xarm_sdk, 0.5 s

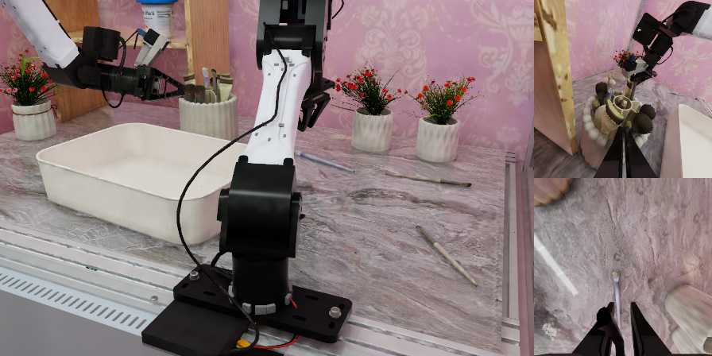R 527 -166 72, 19 9 -98, 92 -37 14, 22. L 468 96 132, 42 -89 -16, -84 -45 30, 4. Camera -438 -509 378, 84 38 -39, 41 -91 0
right.set_servo_cartesian([526.8, -166.3, 72.4, 171.8, -8.7, 69.3])
right.set_gripper_position(201)
left.set_servo_cartesian([468.1, 95.9, 131.7, 118.0, -70.0, -1.4])
left.set_gripper_position(34)

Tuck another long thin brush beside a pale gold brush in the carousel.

right.set_servo_cartesian([522.0, -169.1, 38.7, 176.4, -5.7, 70.9])
right.set_gripper_position(205)
left.set_servo_cartesian([465.8, 95.9, 118.0, 118.7, -67.2, -2.2])
left.set_gripper_position(44)
